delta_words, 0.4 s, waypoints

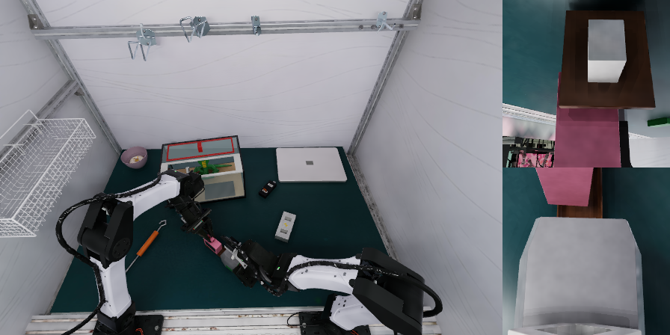R -49 815 301, -51 77 38, 60 0 80, 58. L -153 764 372, 51 74 -43, 63 1 78, 15. Camera 856, -1 74 67, 100 2 0

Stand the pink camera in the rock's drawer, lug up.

R right 0 tipaway 0 close 41 L right 12 down 3 near 3 tipnear 2 ccw 1 tipright 4 close 15
